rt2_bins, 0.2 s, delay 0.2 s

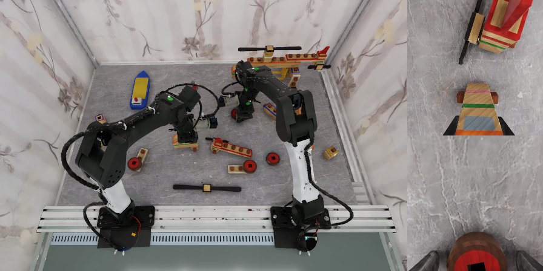R 437 -113 16, -3 25 -97, 99 14 0, 77. L 281 70 85, 4 -27 -96, -99 -12 -1, 31. Camera -127 9 879, 47 2 -88, 1 -100 -2

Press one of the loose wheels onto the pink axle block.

0 128 128 128 128 128 128 228 120 141 134 111 144 129 255
